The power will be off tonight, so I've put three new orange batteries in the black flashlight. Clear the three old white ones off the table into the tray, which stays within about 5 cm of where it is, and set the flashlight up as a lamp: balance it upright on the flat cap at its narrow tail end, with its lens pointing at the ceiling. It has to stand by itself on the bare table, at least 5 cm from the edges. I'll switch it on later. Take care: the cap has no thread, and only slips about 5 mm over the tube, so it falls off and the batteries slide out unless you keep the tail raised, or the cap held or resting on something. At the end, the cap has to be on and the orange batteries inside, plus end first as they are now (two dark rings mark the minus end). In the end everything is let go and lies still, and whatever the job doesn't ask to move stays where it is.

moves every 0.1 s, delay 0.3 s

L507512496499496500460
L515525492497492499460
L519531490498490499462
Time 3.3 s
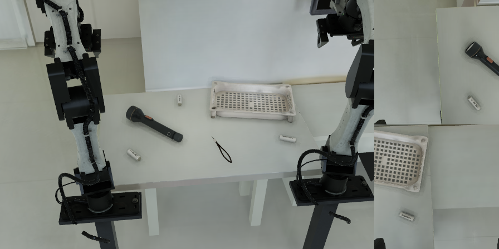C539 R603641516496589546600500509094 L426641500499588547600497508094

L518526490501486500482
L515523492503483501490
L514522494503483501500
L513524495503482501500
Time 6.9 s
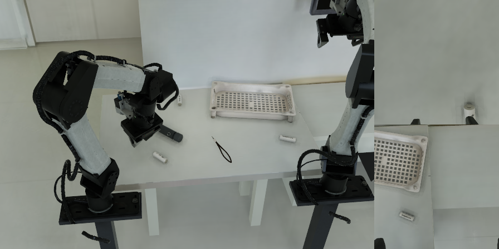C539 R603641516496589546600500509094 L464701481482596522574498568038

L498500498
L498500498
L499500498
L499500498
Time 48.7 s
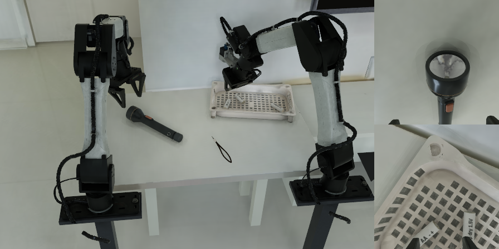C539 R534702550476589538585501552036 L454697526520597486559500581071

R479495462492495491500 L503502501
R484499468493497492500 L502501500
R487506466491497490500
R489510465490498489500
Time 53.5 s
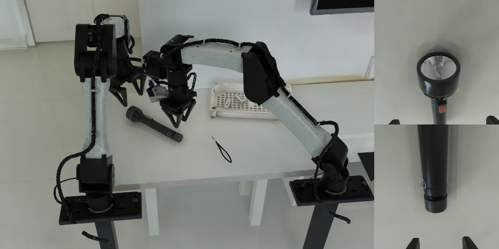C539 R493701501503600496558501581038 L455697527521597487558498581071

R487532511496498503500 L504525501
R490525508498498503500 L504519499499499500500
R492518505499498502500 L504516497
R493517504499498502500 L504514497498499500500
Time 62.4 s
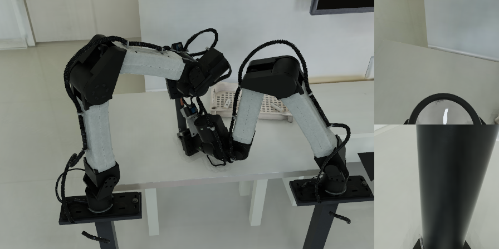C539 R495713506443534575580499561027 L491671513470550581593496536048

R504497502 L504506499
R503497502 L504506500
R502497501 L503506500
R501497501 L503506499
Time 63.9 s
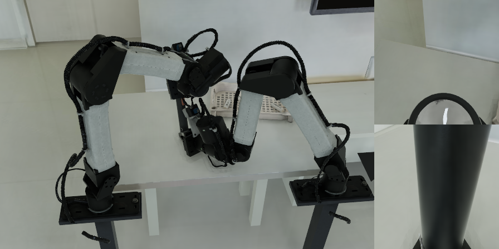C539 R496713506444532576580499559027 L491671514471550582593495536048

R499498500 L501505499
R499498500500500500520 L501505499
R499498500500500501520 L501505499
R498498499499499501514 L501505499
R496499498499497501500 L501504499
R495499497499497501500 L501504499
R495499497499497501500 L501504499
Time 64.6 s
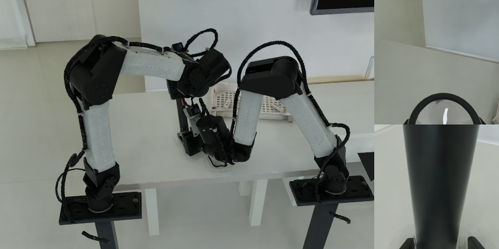C539 R497713507446531578582498557045 L491671514471550582593495536048

R497499495499497501500 L501504498500500502490
R499498494 L501504498501500503490
R505496487 L502504496503500504490
R511494480 L502504495505500504490
R515491472 L503504493507500505490
R516490472 L503504493508499506490
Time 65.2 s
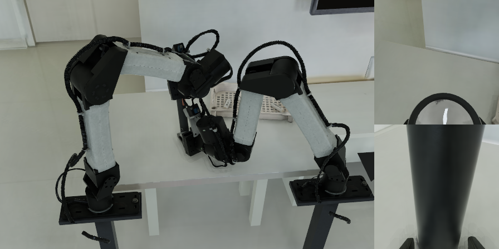C539 R497713506445532578581498558045 L492671513471548583593496535048

R513491481500502503500 L502504495505499504490
R513493486499503503500 L501504496505498504490
R513494488499504503500 L500504496504498503490
R514495486499503502500 L500504495505497502490
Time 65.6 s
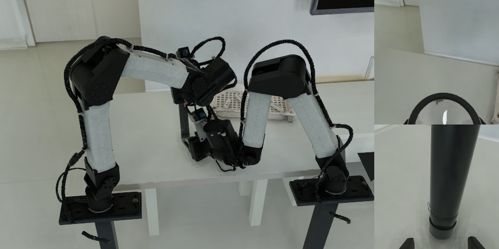C539 R501711498443533575579497562045 L494671510470540587594498533048

R510497489499503502500 L499504497503497501490
R510498492499503501500 L498504497503497500490
R509499493499503501500 L498504497502497500490
R510500492499503500500 L499504496503497499490
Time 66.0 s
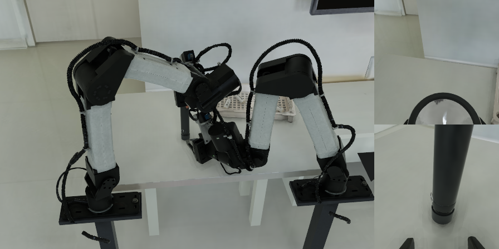C539 R504709494442532575579498562045 L496671509469534589595500533048

R510500491 L500504496503498499490
R509502494 L499503498502498498490
R510503495499503499500 L500503497501498498490
R510504495499503499500 L501503496
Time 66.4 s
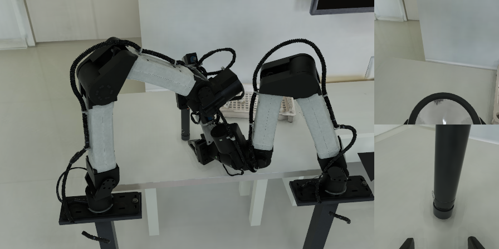C539 R505708492442531576579498561045 L497671507468531590594501533048

R510505495499502498500 L501503496500498498490
R508504496 L501503498499498497490
R506504498 L500503500498499497490
R506504498 L500503501497499497490
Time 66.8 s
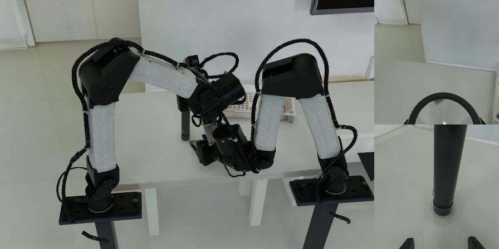C539 R506707490442530576579499561045 L497671506467528590594501534048

R506504498 L501503501497499497490
R506504498 L501503501497499497490
R505504499 L501503501497499498490
R503504500 L501503501497500498490
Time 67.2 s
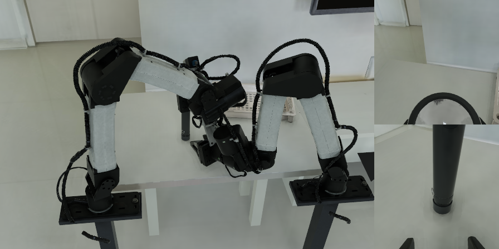C539 R507707489442530576579499561045 L497671505467527590594501534048

R502503500 L501503501497500498490
R501502500 L501503501497500498490
L501503501497500498490
L501503501497500498490
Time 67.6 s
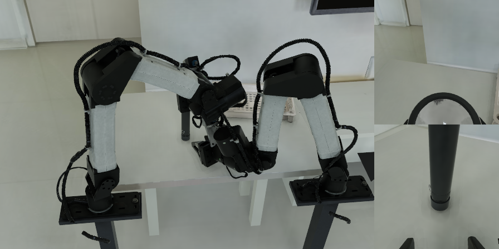C539 R508707489443531576580499560045 L497671505466527590594501535048

L501503501497500498490
L501503501497500498490
L501503501497500498537
L501503501497500498537
L500499501499499498524
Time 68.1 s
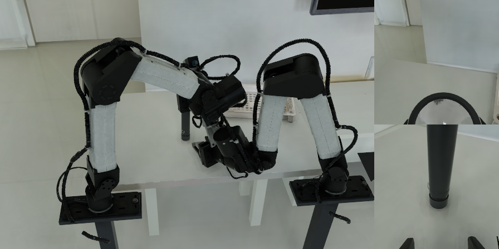C539 R508708489444532577580498559045 L497671505466527590594501535048

L497488502503498498500
L496484503505498499500
L497484503505498499500
L498484502505498499500
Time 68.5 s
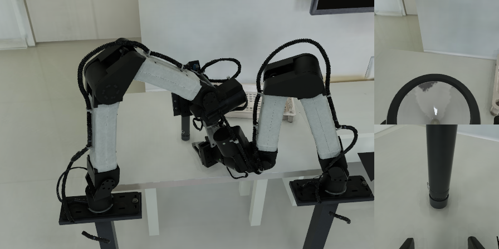C539 R508708489444532577580498559045 L499676505469534589595502533084

L499484502505498499500
L499485502505499498500
L499488502504499499500
L499492501
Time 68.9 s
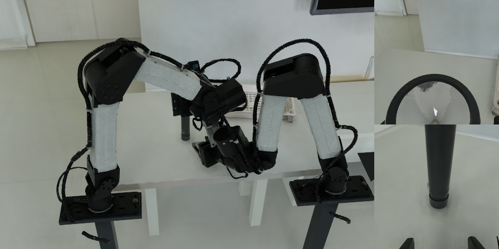C539 R508708489444532577580498559045 L498676505468534589594502533084

L500496501
hold
hold
hold
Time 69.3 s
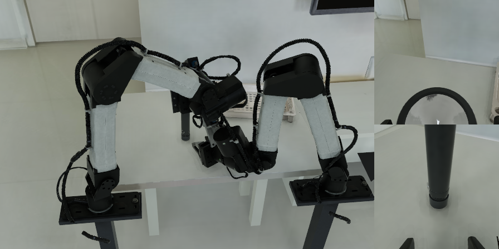C539 R508708489444532577580498559045 L498672505467531589594500534084

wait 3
R508497488 L502500497
R517494476 L503499494500500499500
R524492468 L503499492
R520495480 L501501492
R515501495499505499500 L503501485500500501500
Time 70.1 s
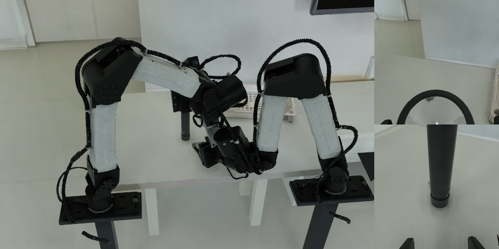C539 R509707487443531576580498561045 L498671505467530590594499534084

R511506504499506498500 L505500479501500501500
R510507505500504497500 L504501481
R508505504500503498500 L502504482
R507505504500503498500 L499508484499498504500
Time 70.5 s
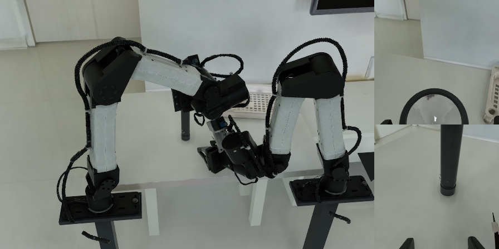C539 R512704479440530574578500563045 L499670504468531590594497535084

R506504503 L500507484499499504500
R504503503 L500507484499499504500
R503503502 L498507487499499505500
R501502501 L499507488500499505500
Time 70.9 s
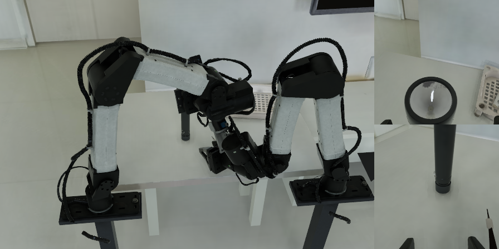C539 R513705480442531576580500561045 L502667499470530591594492534084

L499508489500499506500
L500507488500499506500
L499507490499499506500
L497507493499500506500
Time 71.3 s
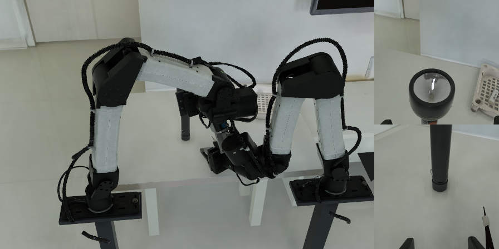C539 R514705480444531577580499560045 L503666494470530591593490534084

L496508495499500507500
L497509497498500507500
L497509497498500507500
L497509497498500507500
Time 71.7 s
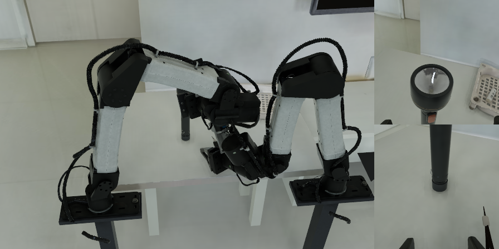C539 R514705480444531577580499559045 L504665492470529591593488535084

L498508497499500506500
L498507498499500505500
L498504499499500503500
L498501499
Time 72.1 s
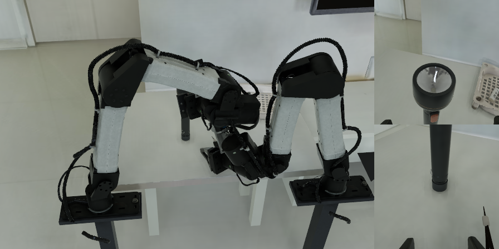C539 R514705480444531577580499559045 L503666492469529591593491535084

hold
hold
hold
hold
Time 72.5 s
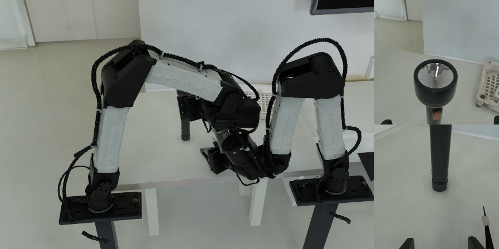C539 R514705480444531577580499559045 L503667492468529590594494535084

hold
hold
hold
hold
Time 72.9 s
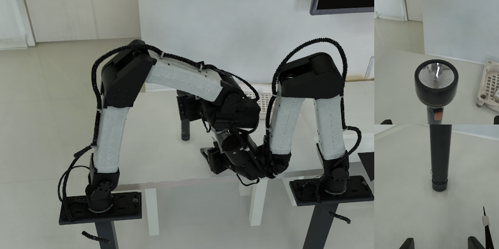C539 R514705480444531577580499559045 L503667492468529590594495535084

hold
hold
hold
hold
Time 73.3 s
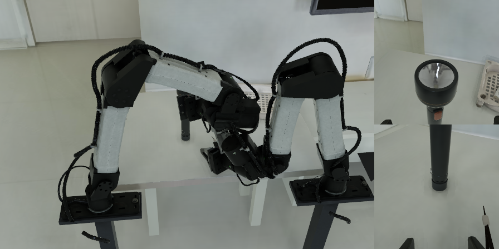C539 R514705480444532577580499559045 L503667492468529590594495535084

hold
hold
hold
hold
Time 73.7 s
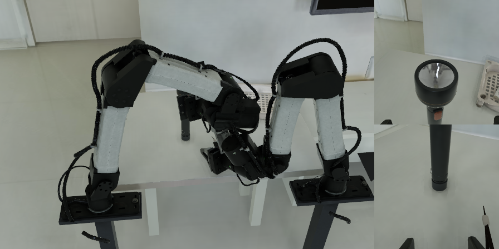C539 R514706480444532577580499559045 L503667492468529590594495535084

done
